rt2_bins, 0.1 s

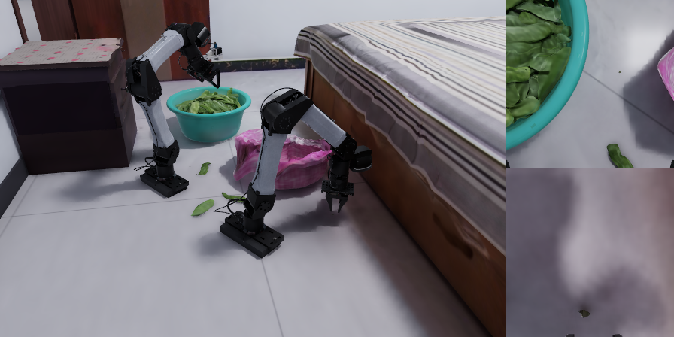R 264 -361 32, 0 -1 -100, 50 -87 1, 23. L 280 270 328, 50 0 -86, -3 -100 -2, 95. Camera -697 -878 797, 63 59 -50, 68 -73 0

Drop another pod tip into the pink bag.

0 128 128 128 128 128 128 191 128 128 128 128 128 128 0
